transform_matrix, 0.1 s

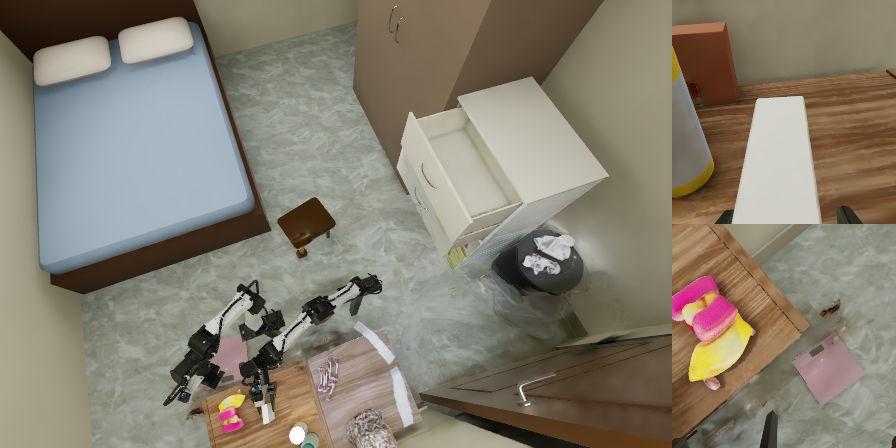R 177 -457 405, 39 -35 -85, -64 -77 2, 94. L 346 -289 278, 97 -14 -18, -15 -99 -1, 46. Camera 319 6 1778, -37 14 -92, 35 94 0
right matrix: 0.659 -0.642 0.392 0.177 -0.536 -0.767 -0.353 -0.457 0.527 0.023 -0.849 0.405; gripper: 0.094
left matrix: 0.177 -0.146 0.973 0.346 -0.038 -0.989 -0.141 -0.289 0.984 -0.012 -0.180 0.278; gripper: 0.046

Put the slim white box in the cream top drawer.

right matrix: 0.660 -0.641 0.392 0.177 -0.535 -0.767 -0.354 -0.457 0.528 0.023 -0.849 0.405
left matrix: 0.185 -0.146 0.972 0.345 -0.041 -0.989 -0.141 -0.289 0.982 -0.014 -0.189 0.278; gripper: 0.037
